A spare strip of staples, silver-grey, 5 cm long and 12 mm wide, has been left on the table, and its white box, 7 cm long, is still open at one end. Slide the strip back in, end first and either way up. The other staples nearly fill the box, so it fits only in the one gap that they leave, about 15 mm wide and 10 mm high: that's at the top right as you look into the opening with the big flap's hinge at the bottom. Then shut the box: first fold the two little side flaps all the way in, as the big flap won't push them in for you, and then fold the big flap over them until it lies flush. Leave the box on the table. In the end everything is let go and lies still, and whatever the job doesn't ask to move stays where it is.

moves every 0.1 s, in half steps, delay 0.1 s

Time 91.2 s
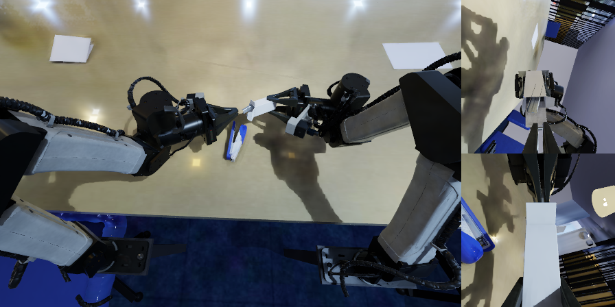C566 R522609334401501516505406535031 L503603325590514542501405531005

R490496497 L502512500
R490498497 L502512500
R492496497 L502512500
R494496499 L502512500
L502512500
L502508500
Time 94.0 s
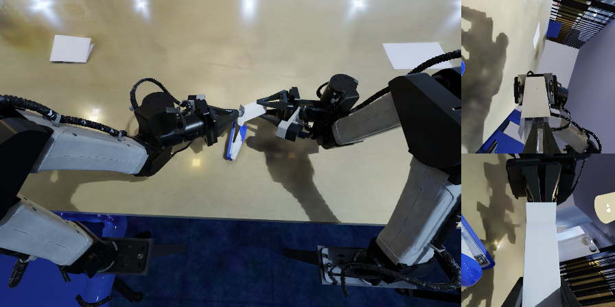C566 R515609331401501510503407536031 L504605325590515541501405532005

R491498491502494500490 L507496491
R493498493502494500490 L507496493
R495498493 L507496493
R495498493 L505496494
R495498493502494500490 L505496494
R495498493502494500490 L505496494
R495498493 L505496494
R497498494 L504496496
hold
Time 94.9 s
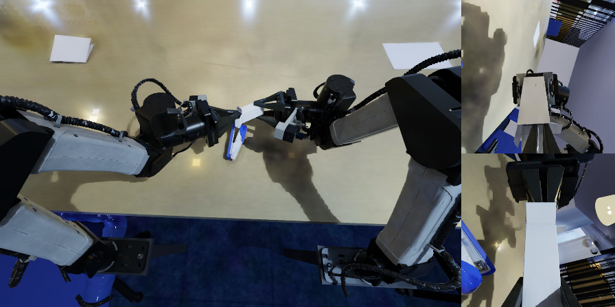C566 R513609330400501509502407536031 L505605324590515541501405532005

hold
hold
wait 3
R510500503502502500490
R517500508
R521500512502506500490 L498498502
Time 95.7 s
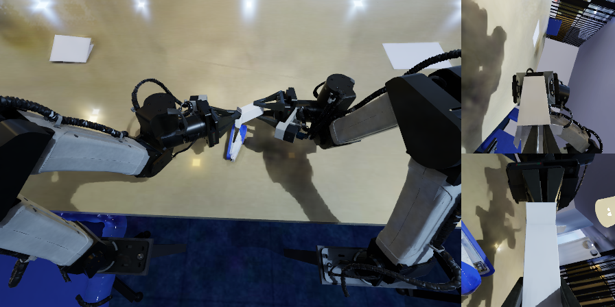C566 R513609330400501508502406535031 L505604324590514540501405532005

R519500510
R521502514500508500490 L496498504
R524502518500510500490 L496500504
R526502521500512500490 L496500504
R526502523500512500490
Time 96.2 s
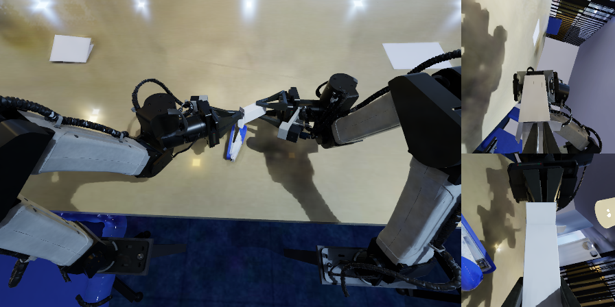C566 R515609330400501507502406535031 L505604323591514540501405532005

R522502520500512500490
R516502518500510500490
R513502515500510500490
R511502515500510500490
R511502515500510500490
R511502515500510500490
R511502515500510500490
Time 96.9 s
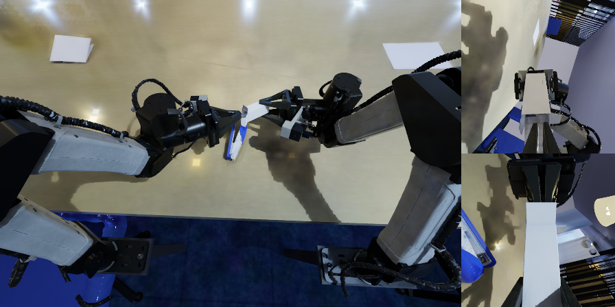C566 R517609331400501508502406535031 L505604324591514540501405532005

R507502513500508500490
R503502508500506500490
R501502508
R501502506
hold
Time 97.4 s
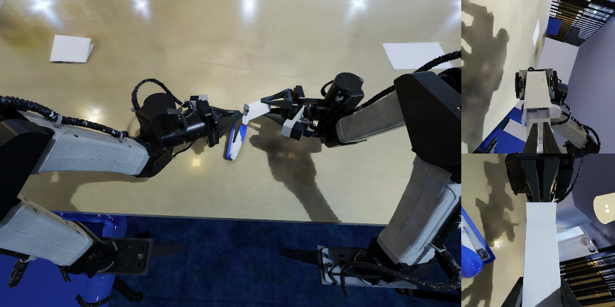C566 R518609332401501510503406535031 L505604324591514540501405532005

hold
hold
hold
hold
L500500500500500502540
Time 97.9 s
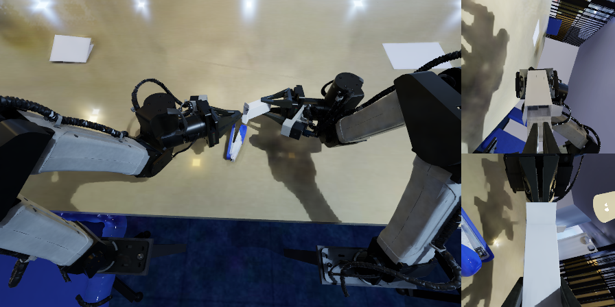C566 R518609333401501512503406535031 L505604324591514540501405532005

L500500500500500502540
L500498500500500500540
L502496500502500500527
L502496500502500500517
L502496500
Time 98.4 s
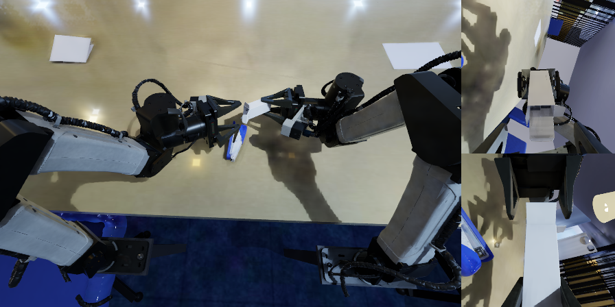C566 R518609333401501512504406534031 L505605324590515540502406533068

L502496500
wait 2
R492502495500498500490 L502506496
R487502491500496500490 L504510496498502502500
R485502491 L504512496
R483502488498494500490 L502512496
R479502486498494500490 L502514496
R475502484498492500490 L502516496
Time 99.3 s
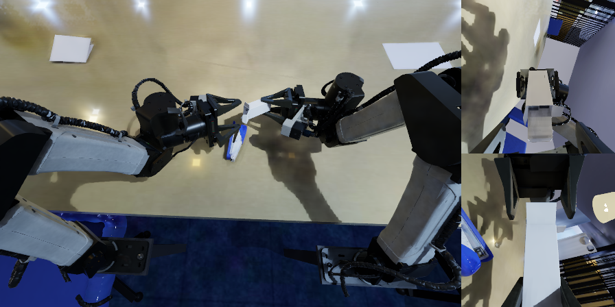C566 R518609332401500512504406534031 L505604324590515540501405533070

R474502481498492500490 L502516496
R477502484498494500490 L502518496
R483502488 L502518496
R487502491 L502518496
R489502493 L502518496
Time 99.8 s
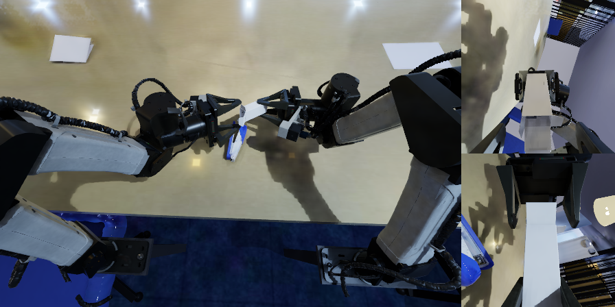C566 R515609331400500509503406534031 L505604324590515540501405533070

R489502493 L502518496
R489502493 L502516496
R491502493 L502516496
R494502495 L502512498
L502506496
hold
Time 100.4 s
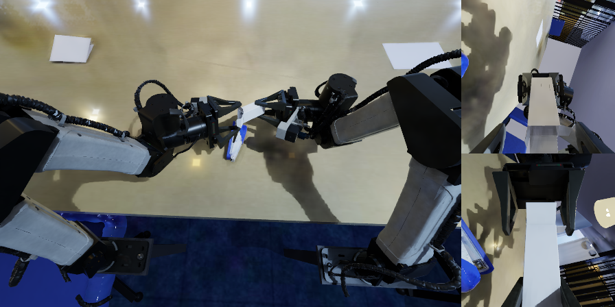C566 R514609330400500508502406534031 L505606324590517539502406534070

hold
hold
hold
L498504500
L498504500
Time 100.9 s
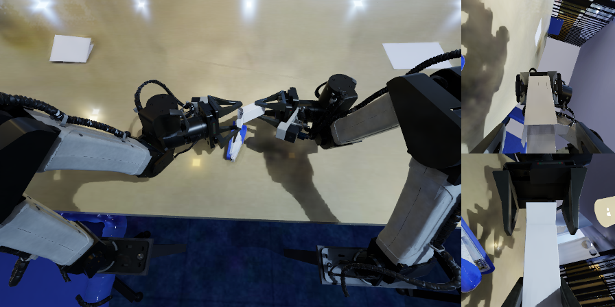C566 R514609330400501508502406535031 L506606324591515539502406533070

L498504500
L498504500
L498504500
L498504500498500502477
L498504500498500502477
L498504500498500502487
L498506498
L498506498
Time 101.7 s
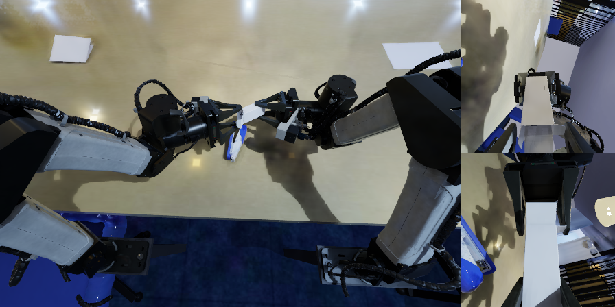C566 R514609330400501508502406535031 L506605324591515539502405532048

L498506498
R506498505 L498506500
R511498509502502500490 L498506500
R511498509 L498506500
R513498509 L498504500
R515498511502504500490 L496504500
R515496511 L498502500498500502491
R515496511 L498502500498500502491
R515496511 L500504498498500502495
R515496511 L498506500
R515496511 L498504500
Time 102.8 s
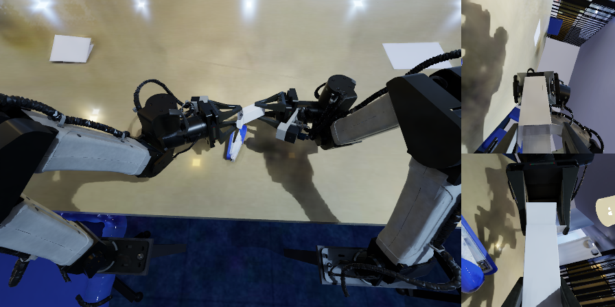C566 R514610330400501508502407536031 L505605324591515540502405532043

R515496511 L498504500
R513496511 L500504498498500502507
R513496511
R513496511
R511496511
R509496511
R509496511 L496502502
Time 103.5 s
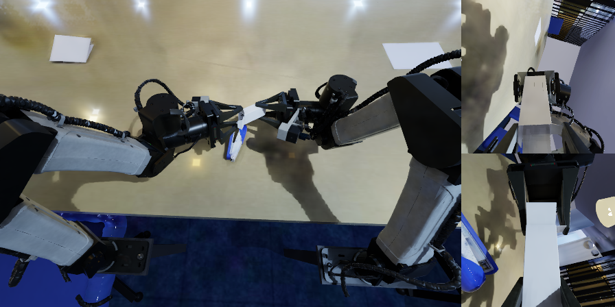C566 R514610329400501507502407536031 L506605323591515539502405532043

R507496511 L496502500
R507496511 L496502500
R507496511 L496502502
R507496513 L496504502
R507496513 L496502502
R507496513 L496502502
R507496511 L496502502
R509496513504506500490 L496504502500498500514
R509496513504506500490 L496504502
R505496511 L496504502498500500496
R481498492 L500490504504500496490
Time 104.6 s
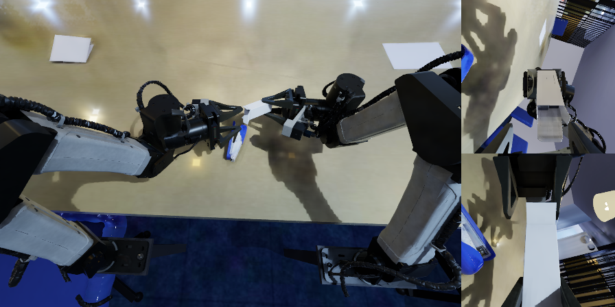C566 R520609333401501513504406534031 L505608322590520538505407536053

R471502483498490500490 L501478506509500493495
R472504479496490500490 L503476506509500493500
R472504479496490500490 L503476506509500493500
R472506479496490500490 L503476506509500493500
R472506479496490500490 L504478504509500493500
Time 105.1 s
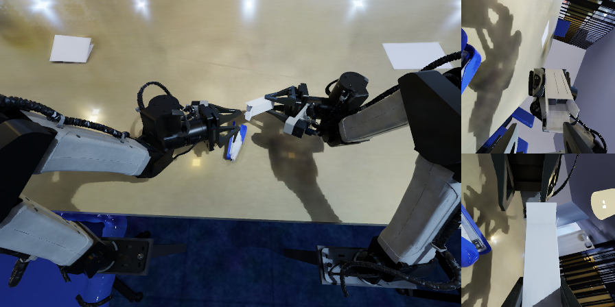C566 R520608334401500515505406533031 L505609323590520539505407537045

R476506482496492500490 L504484504507500495500
R487506489496494500490 L504490502
R497506494
R500506496
R500506496
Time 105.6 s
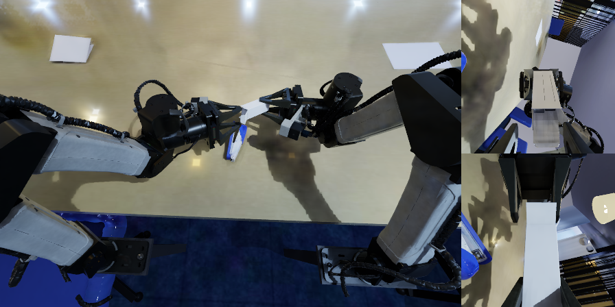C566 R517608332401500511504406533031 L505606323591516539502406533045

R500504496
R500504498 L502504500
R500504498 L502504500
R500504498
R500504498
R500504498
R500504498
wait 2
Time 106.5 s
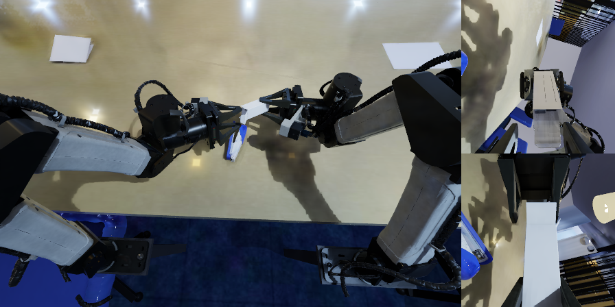C566 R517609332401500511503406534031 L505606323590516539503406533045

hold
R506502503 L500498502
R512502505500502500490 L498496502
R510502505 L500496502
R506502503
R506502503
R506502503
R506502503
R506502503
R506502501
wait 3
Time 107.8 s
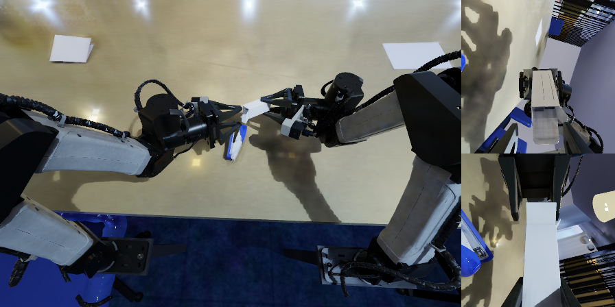C566 R518609333401501512504406535031 L505606323591516539502406533045

hold
hold
hold
hold
hold
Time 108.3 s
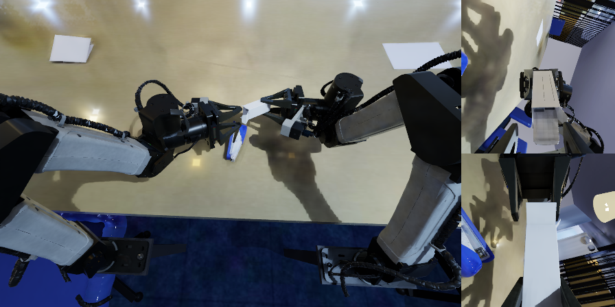C566 R518609332401501512503406535031 L505606323590517539503406534045

hold
L500496500
L500496500502500500518
L500496500502500498518
L500496500502500498509
L500496500
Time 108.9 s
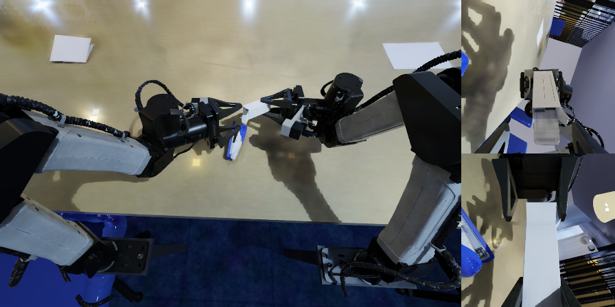C566 R518609332401501512503406535031 L505606323590517539503406534063

L500496500
hold
R494500497 L498494500
R488500495500498500490 L498490500
R487500493 L498490500
R485498493500496500490 L498490500
R481500490 L498492500
R481498490 L500492500
R485498493 L500494500
R488498497 L500496498
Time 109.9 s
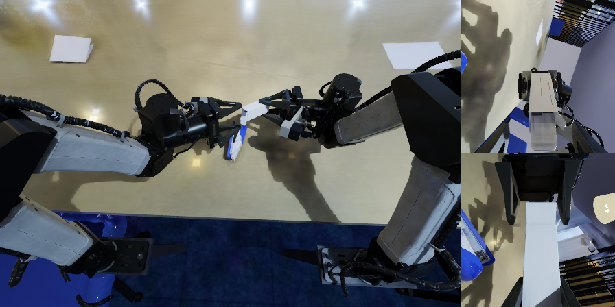C566 R517609331401501510503406535031 L505606323590517539503406534063

R490498497
R490498497
R490498497
R492498499
R496498502
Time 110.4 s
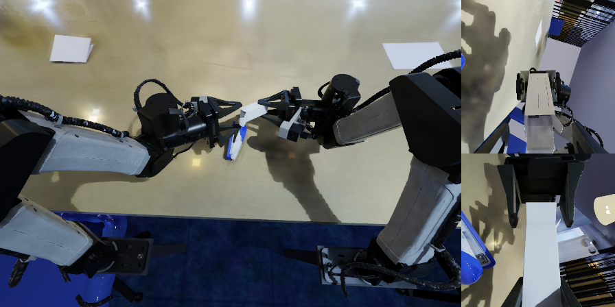C566 R516609331400501509503406535031 L505605323590516539502406533063

R500498504
hold
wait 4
L500504498500500500463
L500502498500500500463
L500504498500500500481
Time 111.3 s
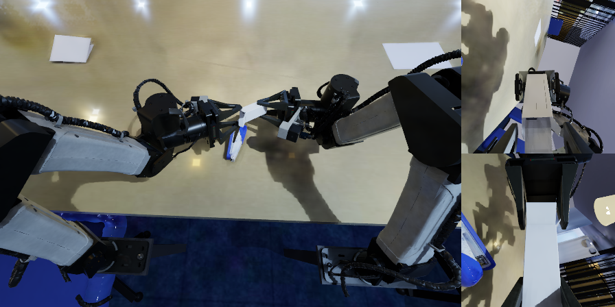C566 R515609331400500509503406535031 L505605323590516540502406533036

hold
hold
hold
hold
L500504502
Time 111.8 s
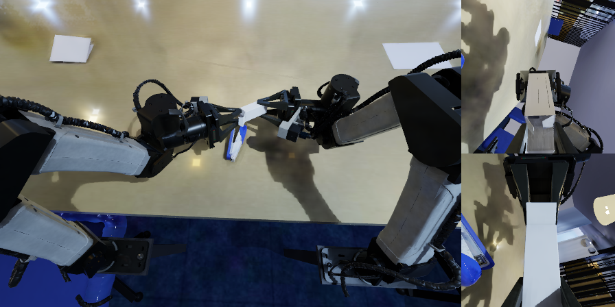C566 R515609331400500510503406534031 L505605323591515540502405533027

L500508500
L500512500
L500514500496500504500
L498514500496500504500
L498514500496500504500
L500514500496500504500
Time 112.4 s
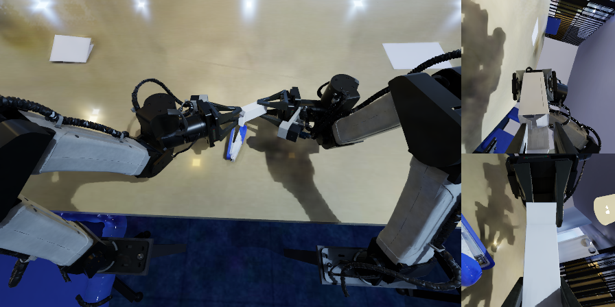C566 R515609331400500510503406535031 L505604324591514540501405531027

L500514498496500504500
L500514498496500504500
L498512500496500504500
L498512500496500504500
L500510500
L500506500
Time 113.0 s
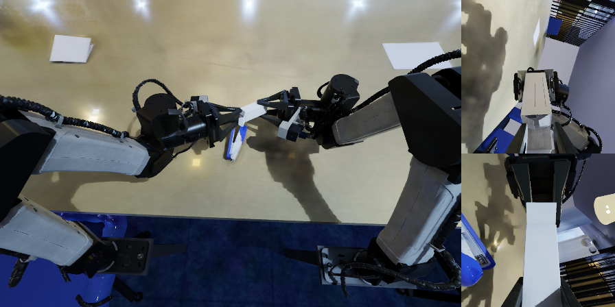C566 R515609331400501510503406535031 L505605323591515540501405532027

hold
hold
hold
hold
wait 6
L502496500502500500483
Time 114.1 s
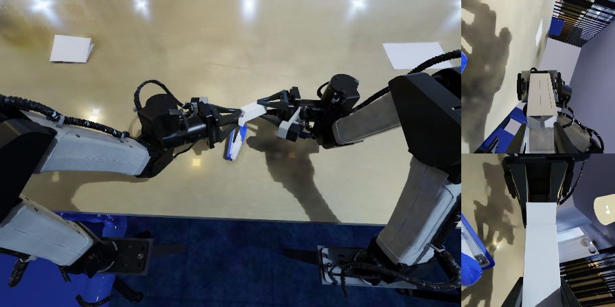C566 R515609331400501510503406535031 L505606323590516539502406534027

L502496500502500500483
L502496500502500500491
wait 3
R496498498500498500490
R492498495
R489500493500496500490 L500496502
R487500491 L500498502
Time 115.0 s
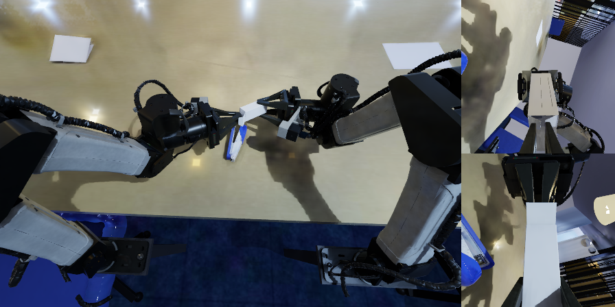C566 R515609331400501510503406535031 L505606323590517539503406533009

R489500491
R493500493
R493500493
R493500493
R493500493
R493500493
R493500493
R493500493
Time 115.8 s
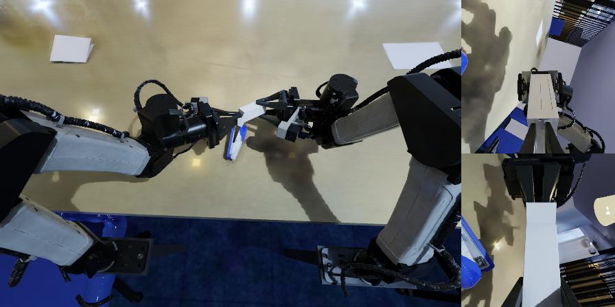C566 R515609331400501509503406535031 L505606323590517539503406533009

R495500493
R495500493
R497500494
R497500494
R497500494
R497500494
R497500494
R497500494
R497500494
R497500494
R519500508500502500490 L500492500
R540500520500510500490 L498488502502500498500
R555500529500514500490 L498484504
R569500537500518500490 L496480504504498496500
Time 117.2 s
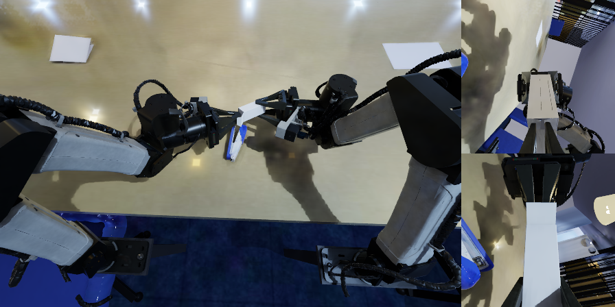C566 R514609331400501510503406535031 L505606324590516540503406533009

R567500534500518500490 L500480498
R561500534500518500490 L501482492502502496500
R548500527500514500490 L510478481504506496500
R540500524500512500490 L519476472504508496500
R540500524500512500490 L521474468504508496500
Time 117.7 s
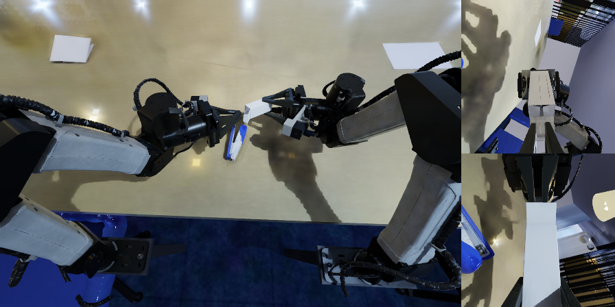C566 R519609333401501513504406535031 L506605323591516539502405533009

R538500524500512500490 L519472470505508494500
R538500524500514500490 L512472477505506494500
R536500524500514500490 L510476479504506496500
R536500524500512500490 L510474479504506496500
R530500521500512500490 L510474479505506494500
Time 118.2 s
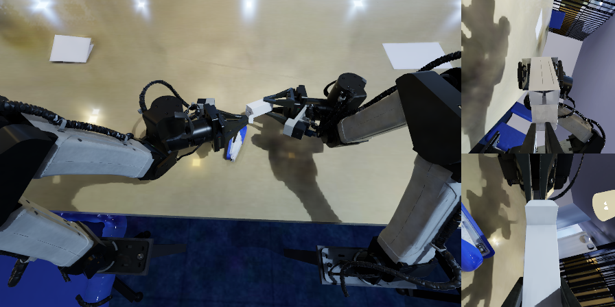C566 R520609333401501513504406535031 L509604319592515535503405532009

R521500516500508500490 L510474479504506496500
R519500516500508500490 L508476483504504496500
R517500514500508500490 L505476486504502496500
R513500511500506500490 L503478490
R505500507 L501478492
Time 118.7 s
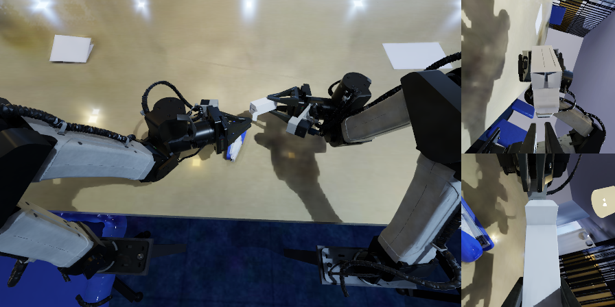C566 R523609335401501516505406535031 L511604317593515533504405531009

R502500504 L499478492
L499478494
L499484494
L498496496
L498506498
